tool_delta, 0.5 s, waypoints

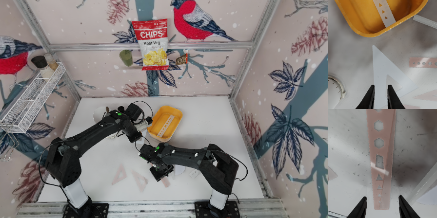R -17 858 287, 1 100 0, 82 0 57, 47. L -151 768 460, 17 96 23, 54 10 -83, 18. Camera 892, -1 76 65, 100 1 0

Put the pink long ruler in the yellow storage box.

R505499534500500500501 L658476549506518499482
